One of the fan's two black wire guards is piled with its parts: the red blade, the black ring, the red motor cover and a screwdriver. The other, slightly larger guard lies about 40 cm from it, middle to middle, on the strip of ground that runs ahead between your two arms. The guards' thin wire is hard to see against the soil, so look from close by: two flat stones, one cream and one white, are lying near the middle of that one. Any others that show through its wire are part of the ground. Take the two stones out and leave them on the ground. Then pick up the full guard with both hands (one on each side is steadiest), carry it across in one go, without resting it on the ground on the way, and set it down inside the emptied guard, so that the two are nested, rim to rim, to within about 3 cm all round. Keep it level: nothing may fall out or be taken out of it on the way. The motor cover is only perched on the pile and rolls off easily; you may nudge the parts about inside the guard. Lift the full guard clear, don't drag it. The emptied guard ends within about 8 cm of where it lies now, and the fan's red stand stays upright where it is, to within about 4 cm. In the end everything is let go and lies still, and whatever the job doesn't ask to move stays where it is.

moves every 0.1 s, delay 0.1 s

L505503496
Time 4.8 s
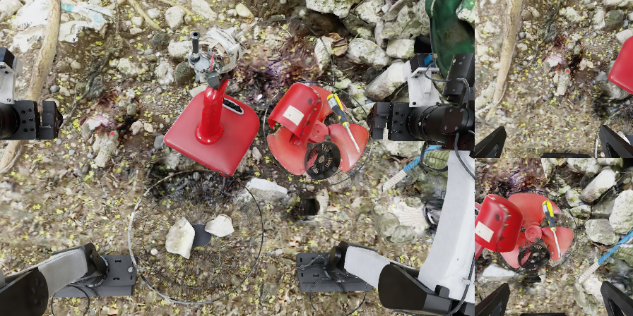C571 R585647321500588547600500501095 L410649319499590544600501502094

L509507492499501500500
L519513483498502500500
L525514477499502500500
L522510479
L521510478500500501500
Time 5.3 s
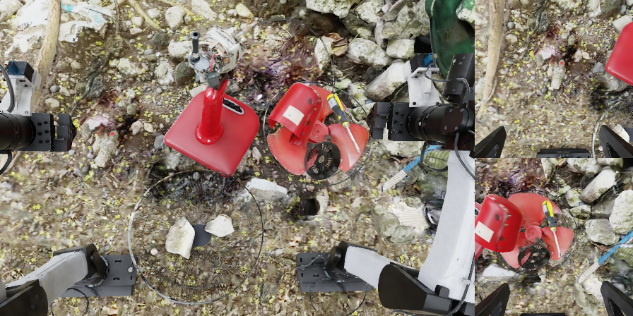C571 R585647321500588547600500501095 L418655313502591540600500496094

L522513479499499501500
L527518475497500500500
L517512482
L515511481499497500500
L518514479499497501500
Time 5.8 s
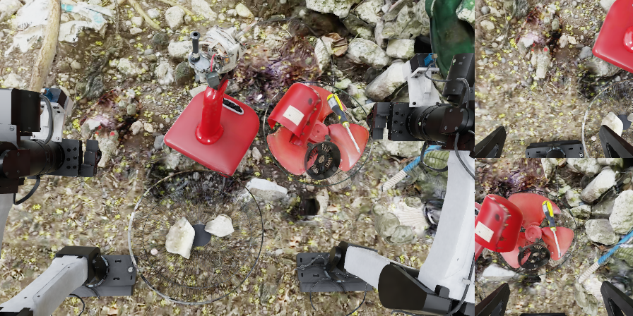C571 R585647321500588547600500501095 L427661305503592538600500493094

L525520473497499501500
L517513480
L514512481499495500500
L516515480498495501500
L523520474497498501500
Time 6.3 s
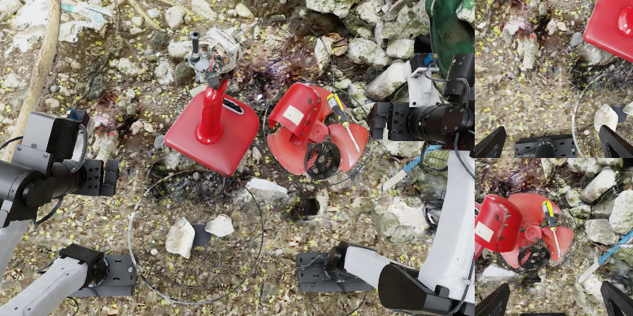C571 R585647321500588547600500501095 L437668296504594535599500488094

L514513481498496501500
L511513481498494501500
L513515479498494501500
L521521473497497501500
L512515481498495501500
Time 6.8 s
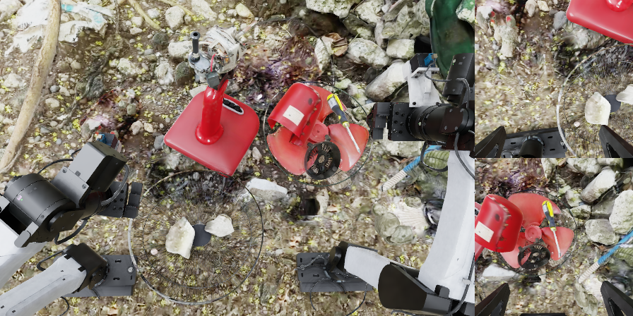C571 R585647321500588547600500501095 L448675286505595530598500482094

L511514483499493501500
L514514483500493501500
L522520477499496502500
L513515484499495501500
L513516487499493501500
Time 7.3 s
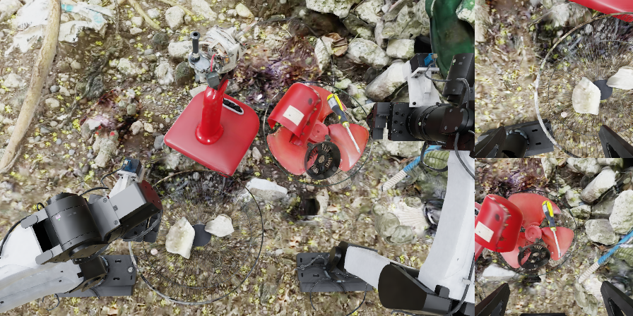C571 R585647321500588547600500501095 L457682277506596527598500479094

L515519487499493501500
L521523481499497501500
L514518487500496501500
L513521492501495501500
L515524493501495500500
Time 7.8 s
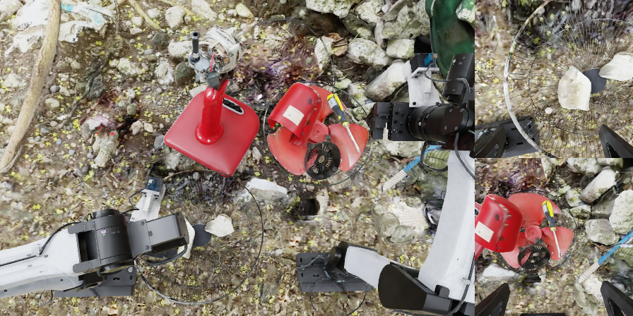C571 R585647321500588547600500501095 L464689271506597524598499480094

L516531492501497501500
L513524493
L511519498502497500500
L510517500502497499500
L507519500502497501500
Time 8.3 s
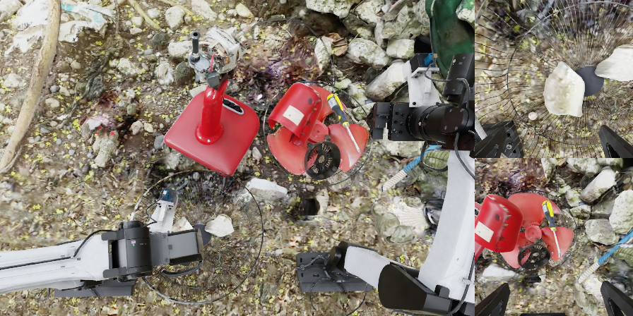C571 R585647321500588547600500501095 L471699267505597524598499481094

L504518500
L503513501
L501509502
L499508502
L498509502
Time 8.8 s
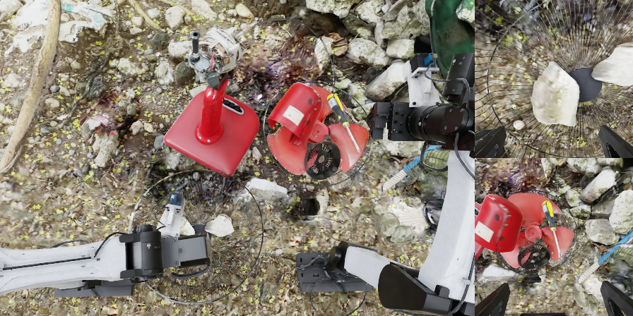C571 R585647321500588547600500501095 L474705266506597523598498483094

L497510501502499503500
L497510501502500503500
L497508501502500503500
L495505502502499503500
L494503502502499503500
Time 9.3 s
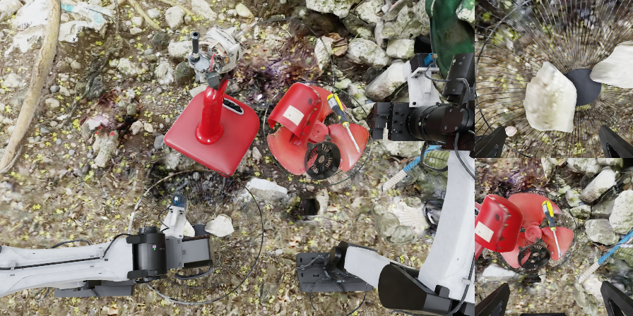C571 R585647321500588547600500501095 L475708266507597523598497482094

L493502502502499504500
L492502502502499504500
L491501502502499504500
L491501502502499504500
L491501502502500504500
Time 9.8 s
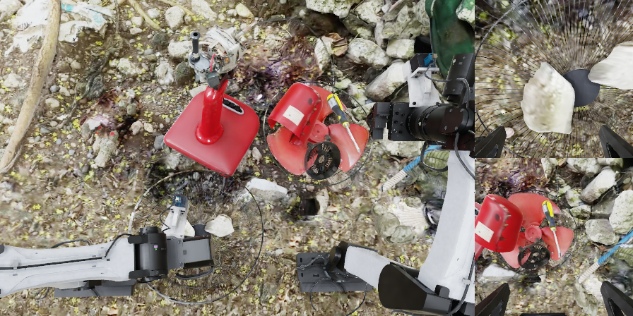C571 R585647321500588547600500501095 L475708266507597524598497483094

L491501502502500504500
L491501502502500504500
L491501502502500504500
L491501502502500504500
L492501501501500504500
L493500501501500504500
L494500500
L495500500
L496500500
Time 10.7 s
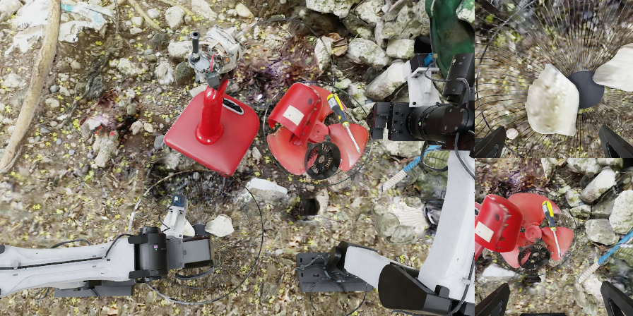C571 R585647321500588547600500501095 L474708267505597525598499483094

L496500500
L497500500
L497500500
L497500499
L497500500
L497500500
L497500500
L497500500
L497500500
L497500500
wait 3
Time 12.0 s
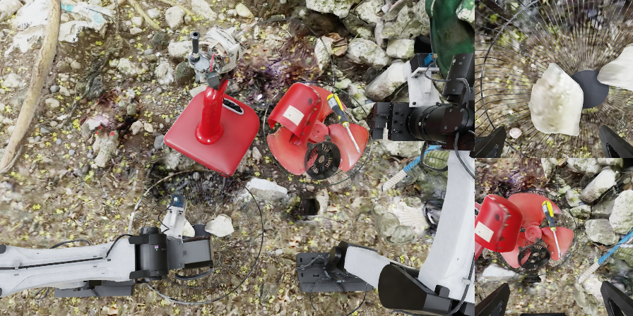C571 R585647321500588547600500501095 L473708267503597525598501482094

hold
L502506501
L503513502
L504520503
L505522504
L508519504500500497500
L509514504500500496500
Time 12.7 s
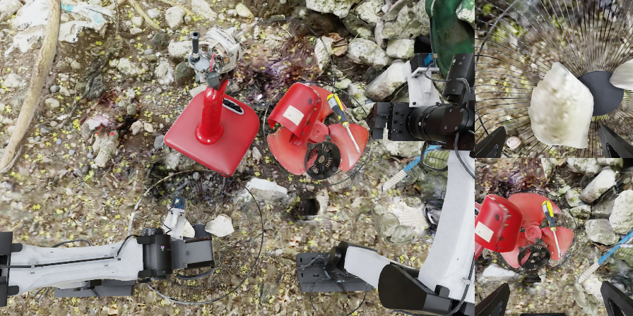C571 R585647321500588547600500501095 L473715267500597525598504483094

L509509504500500496500
L507508503500500496500
L506509503
L505511503
L505511503
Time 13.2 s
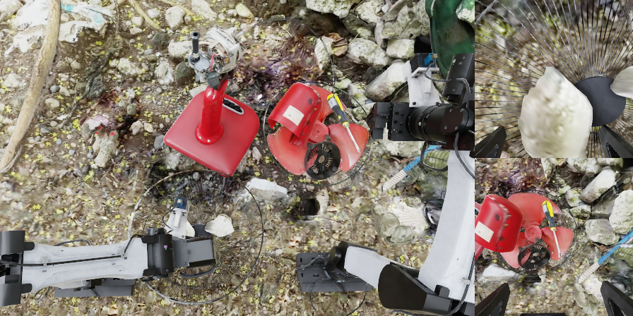C571 R585647321500588547600500501095 L474718267502597525599502483094

L505510503
L504507503
L504505503
L504505502
L503505502
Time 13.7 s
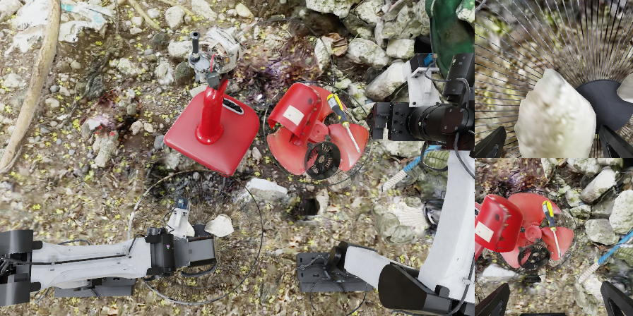C571 R585647321500588547600500501095 L474719268502597525598502483094

L503505502
L503505502
L503505502
L503505502
L503505502
L503505502
L503505502
L503505502
L503505502
L503505502500500499494
L503505502500500499494
L502505502500500499488
L500505501500500499488
L500504501499500500488
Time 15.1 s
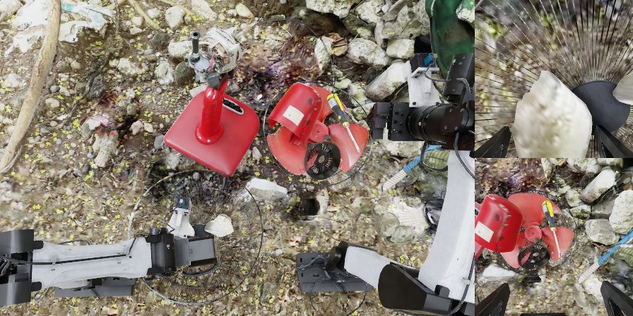C571 R585647321500588547600500501095 L475719268503597526598501482080

L500504501499500500488
L500504500499500500488
L501504500499500499488
L501504499499500499488
L501504499499500499494
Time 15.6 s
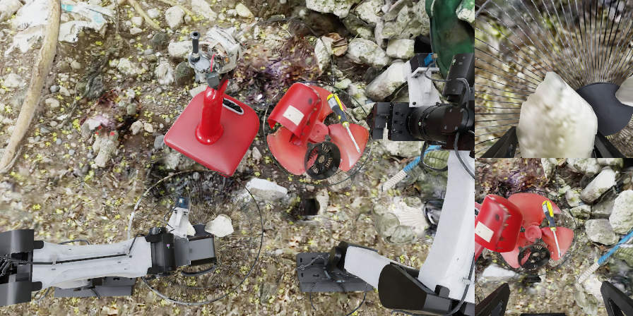C571 R585647321500588547600500501095 L474719268502597526598502482070

L501504499499500499494
L501497500499500499494
L500490500499500499504
L498472501
L497455502
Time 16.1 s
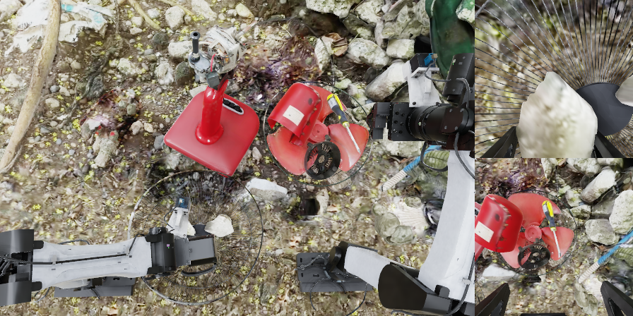C571 R585647321500588547600500501095 L474718268502597526598502483070

L492436504
L487426505
L473439507499499501500
L460456509498499503500
L451471509497499505500
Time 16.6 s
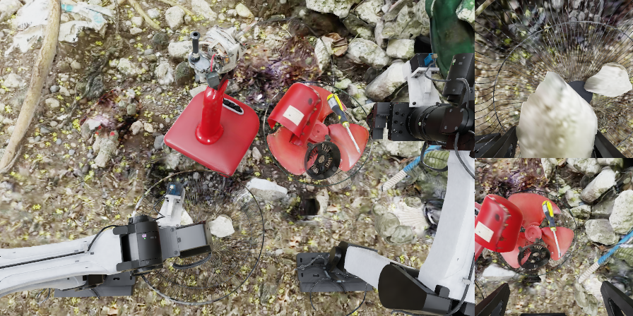C571 R585647321500588547600500501095 L471697273507596527599497486070

L464481505497501504500
L467488505498502502500
L467493507499502501500
L460495512499500500500
L468497507
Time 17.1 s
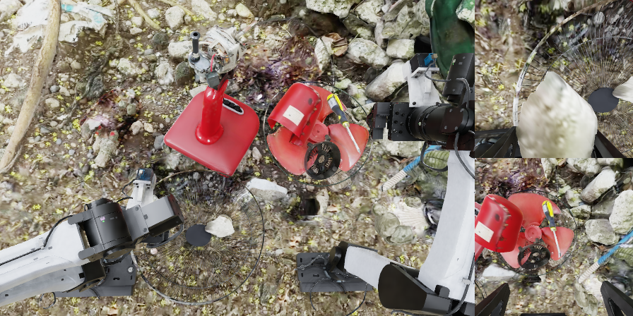C571 R585647321500588547600500501095 L456693279502596526600500493070

L470498507499503500500
L469499509499504499500
L463499512499502498500
L474497509500504498500
L477497509500507498500
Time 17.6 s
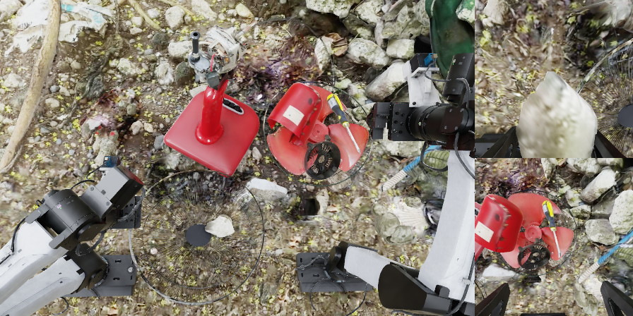C571 R585647321500588547600500501095 L440694285498597525600502502070

L476498510500508498500
L467499515501505498500
L479497513503507498500
L482499516504509497500
L480501519505509497500
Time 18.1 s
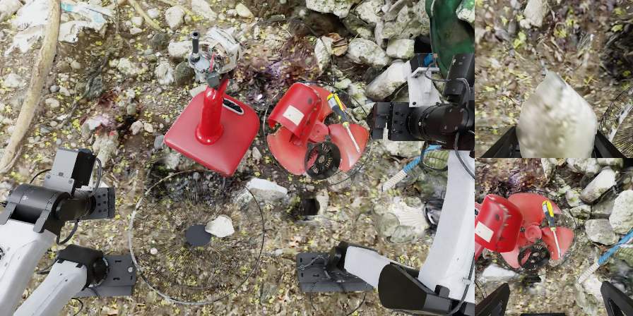C571 R585647321500588547600500501095 L428695287497598521600503502070

L470504523505505497500
L479501520505506498500
L487510521506509498500
L490519520507509498500
L487527520508506498500
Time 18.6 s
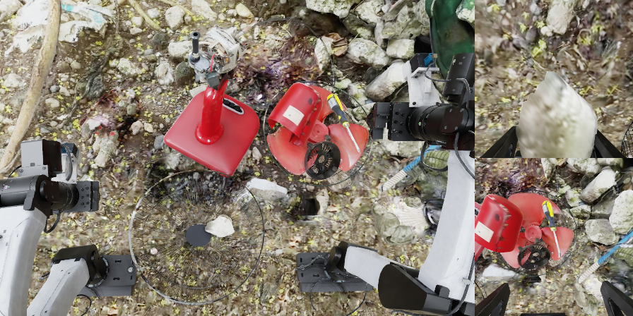C571 R585647321500588547600500501095 L417702291498598518600502503070

L489518519508504498500
L494514522510505499500
L497511522511505499500
L499514519509504499500
L499512516508502499500
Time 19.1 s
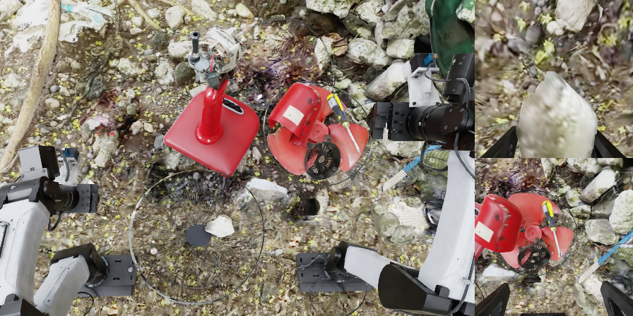C571 R585647321500588547600500501095 L413713292499598518600501502070

L499507517508502499500
L499502517509502499500
L499501516508502499500
L500501515508502498500
L500502514507501498500
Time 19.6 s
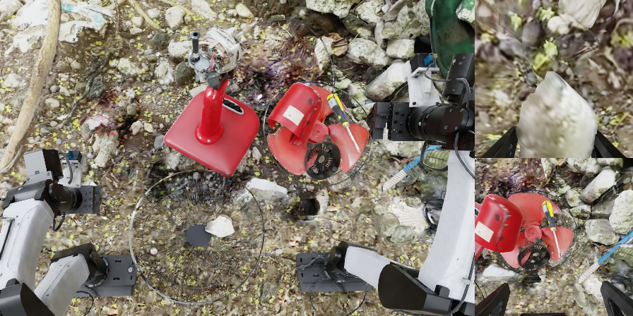C571 R585647321500588547600500501095 L413717293498598519600501501070

L500503513507501498500
L501502513506502498500
L501499513506502498500
L501496513507502498500
L502494513507501499500
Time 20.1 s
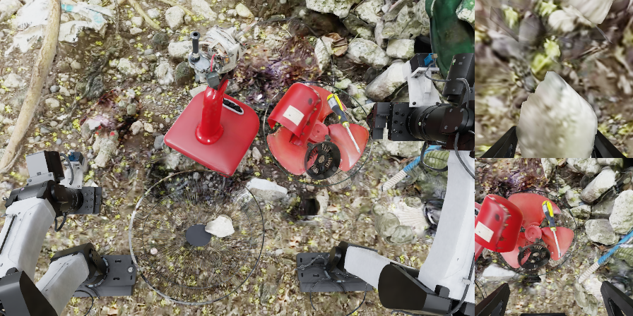C571 R585647321500588547600500501095 L412720293499598519600501501070

L502494513507501499500
L502494513507501499500
L501494513507501499500
L501494513507501499500
L501494513507501499500
L502494513507501499500
L502494513507501499500
L502494513507501499500
L502494513507501499500
L501494513507501499500
L501494513507501499523
L501495510505501499523
L502496505503501499515
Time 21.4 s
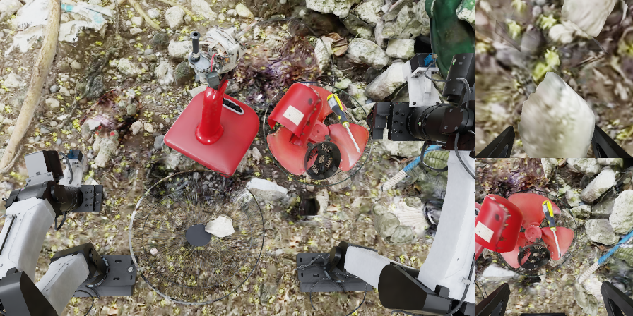C571 R585647321500588547600500501095 L412720296499597524600501501092

L502497502
L502497501
L503497501
L503491500
L503484499
L503469498
L503455499
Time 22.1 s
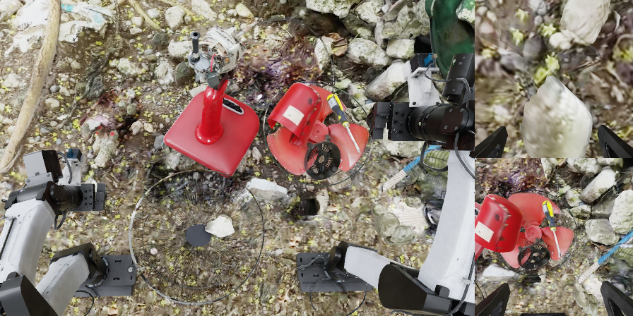C571 R585647321500588547600500501095 L412717296499597525600501501092

L508442496499502498500
L514437489497503498500
L528450481495508497500
L538465475494511496500
L540480472493512496500
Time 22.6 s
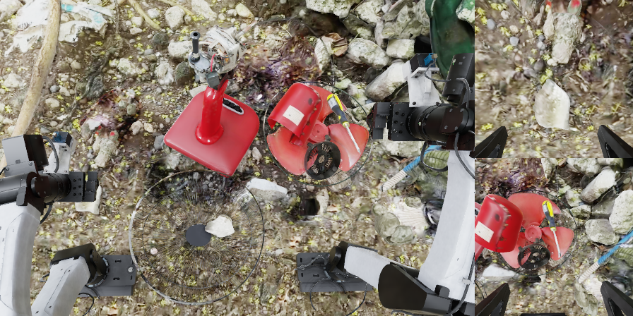C571 R585647321500588547600500501095 L417695298501595531600502492092

L541488473494512497500
L541490477496512498500
L537492481498511499500
L535493483499509500500
L535494484499509500500
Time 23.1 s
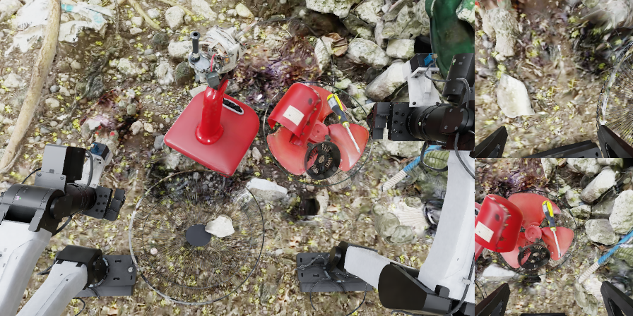C571 R585647321500588547600500501095 L435693290511596527595498468092

L533494485499508500500
L533494487500508500500
L533493488501508501500
L532492491502508500500
L535491494503508500500
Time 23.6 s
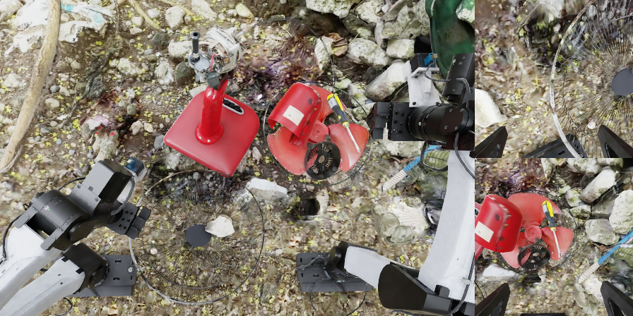C571 R585647321500588547600500501095 L451693283517596522585498447092

L537490496503508499500
L537490497504508499500
L539490497504509498500
L540490497505510498500
L539488497505510497500
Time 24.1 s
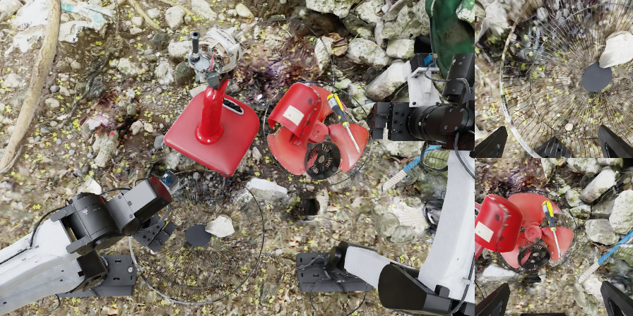C571 R585647321500588547600500501095 L465693278519596519574499433092

L541492497505510497500
L542496498504510497500
L544499498504511497500
L544506500504509497500
L543511501504507497500
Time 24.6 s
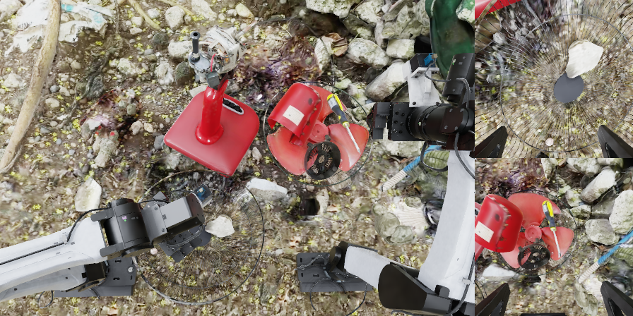C571 R585647321500588547600500501095 L481695274523596517562499422092

L540514503504506497500
L530508504504503496500
L525507506504501496500
L520508505503500497500
L516513505
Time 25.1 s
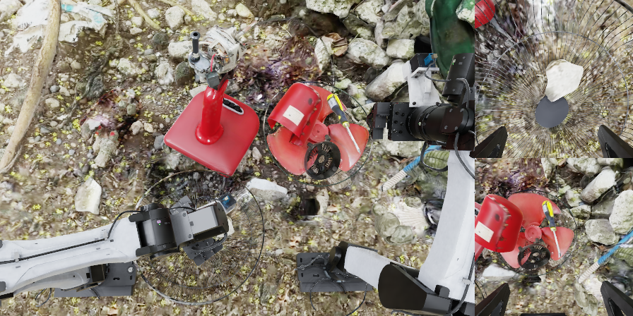C571 R585647321500588547600500501095 L491701274527595517557499418092

L513513504
L509511503
L506508502
L504508501
L504508502
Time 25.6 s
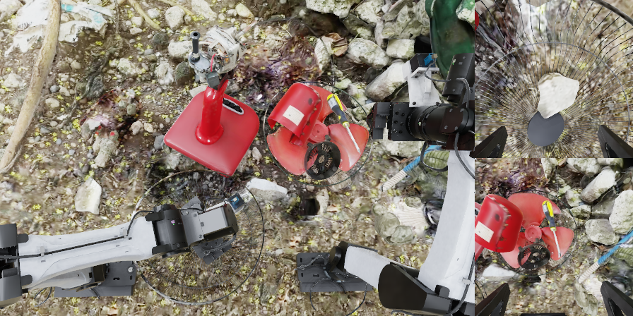C571 R585647321500588547600500501095 L496705274528594517557498418092

L504510502
L503510502
L501509501
L500506501
L499504501
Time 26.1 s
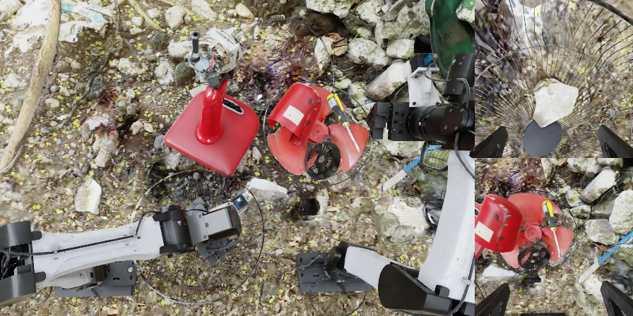C571 R585647321500588547600500501095 L497708274528594517557498418092

L498503501
L497503501
L497503501
L497503501
L497503501
L497503501
L497503500
L497502500
L497501500
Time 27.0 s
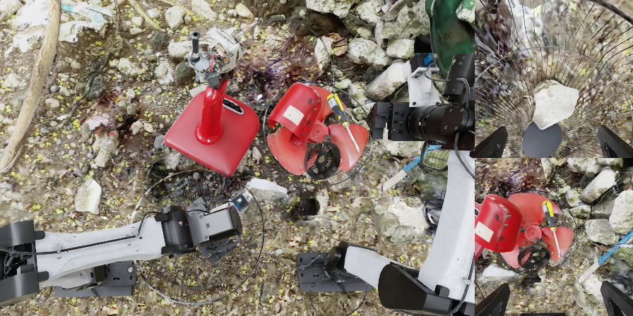C571 R585647321500588547600500501095 L498709274528594518557499418092

L497501500
L497501500
L497501500
L497501500
L497501500
L498501500
L498501500
L498501500
L498501499
L500507500
L503514501
L506519502
L508519503
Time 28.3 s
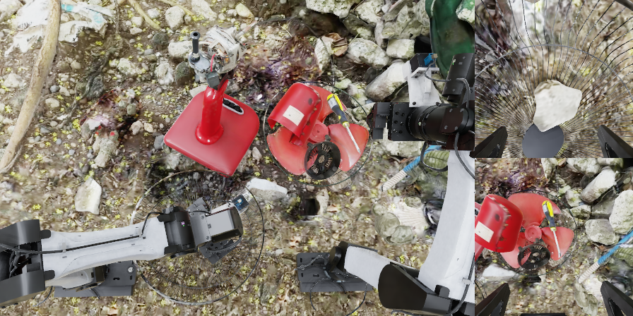C571 R585647321500588547600500501095 L497712275525595518558501418092

L511514504
L511511504501501497500
L509506504501501497500
L508505503501501497500
L507505503
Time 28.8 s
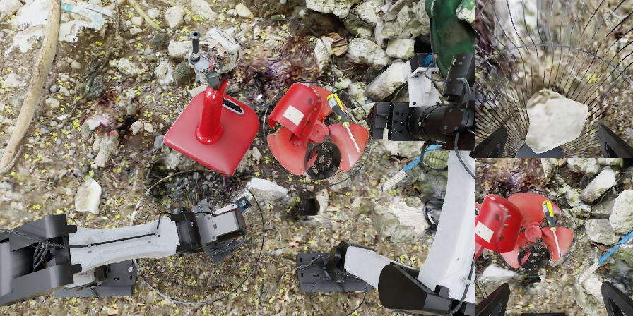C571 R585647321500588547600500501095 L499717275525595518558500418092

L507507503
L506509503
L506508503
L505505502
L504502502
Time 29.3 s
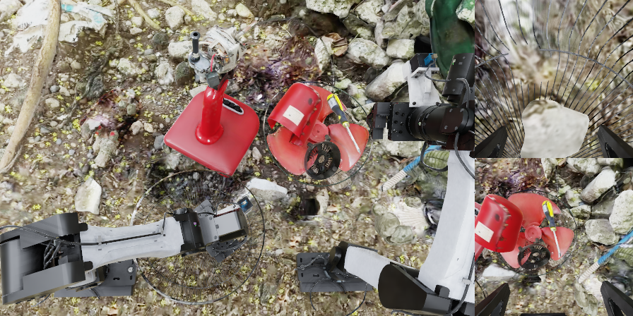C571 R585647321500588547600500501095 L501720276526595519558500418092

L504502501500501499494
L503502501500501499494
L502502500500501499488
L503501500500501499488
L502502499499501499488
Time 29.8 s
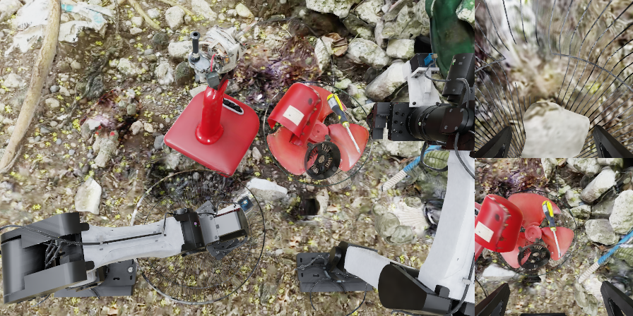C571 R585647321500588547600500501095 L501720276526594520558501419077

L502501500499501500488
L502501500499501500488
L502501499499501500488
L502501499499501499488
L502501499499501499488
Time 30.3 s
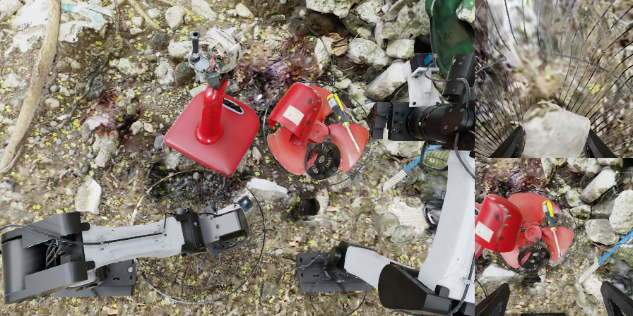C571 R585647321500588547600500501095 L501720276526594520558501419058

L502501499499501499488
L502501499499501500494
L502501499499501499494
L502501499499501499494
L502501499499501499504
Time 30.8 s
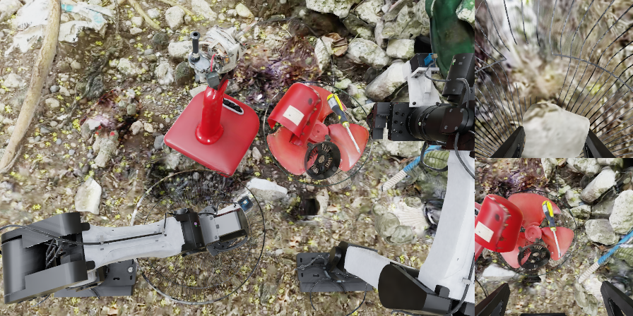C571 R585647321500588547600500501095 L501720276526594520558501419058

L502501499
L502501499
L502501499
L502501499
L502501499
L502501499
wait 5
L501494500
L500487500
L498472501
L497456501
L493436504
L490423507
L473428514501498500500
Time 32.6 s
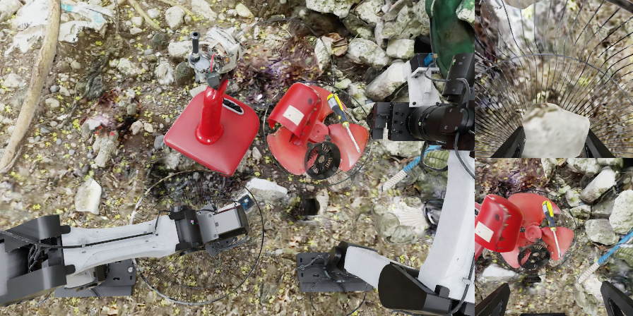C571 R585647321500588547600500501095 L501707276528594518557499418058

L455440517500497502500
L442464518500496504500
L442480515499497505500
L447490513500498504500
L449497511499499504500
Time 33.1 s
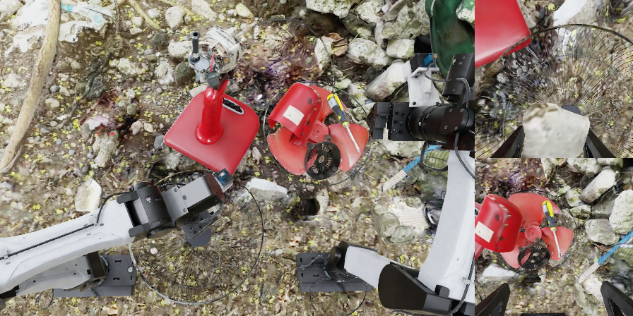C571 R585647321500588547600500501095 L486694286527594521563499422058

L451497512500499502500
L453495512
L455494512501500500500
L456494512
L457495512500501501500
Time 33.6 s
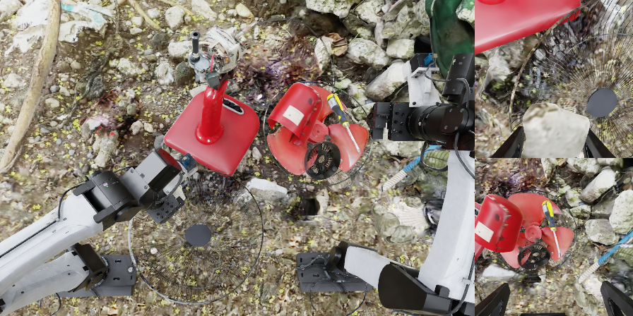C571 R585647321500588547600500501095 L467695293525594522568499426058

L457496511500501500500
L458496509
L459496508501503500500
L461499508501503500500
L462502508501503500500
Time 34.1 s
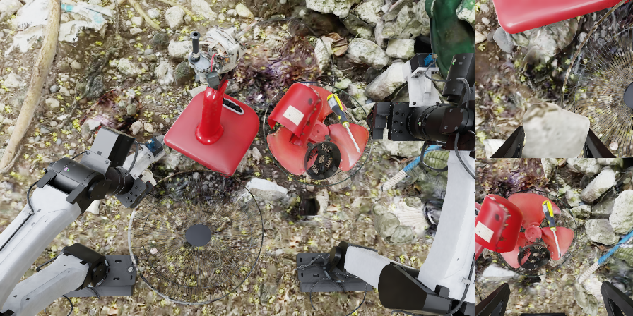C571 R585647321500588547600500501095 L450696301523595523572500431058

L464505508500503499500
L471515508500504499500
L479524507501505499500
L485528506502505498500
L492516507503504498500
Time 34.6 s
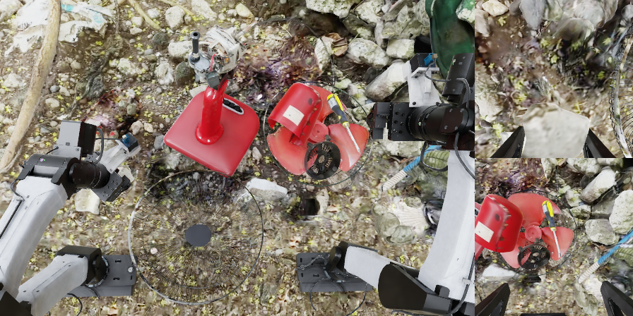C571 R585647321500588547600500501095 L437706304522596519573497431058

L496511510505503498500
L499509510506503498500
L499513507504502498500
L499512505503501498500
L499507506503501498500
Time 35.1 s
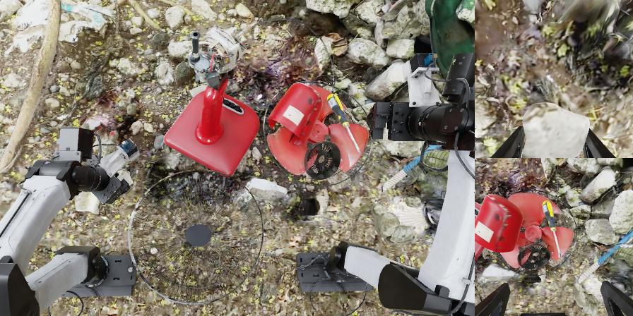C571 R585647321500588547600500501095 L435714305523595520571498429058

L500502506503500498500
L500501506503500498500
L500502504
L500503503
L500503502
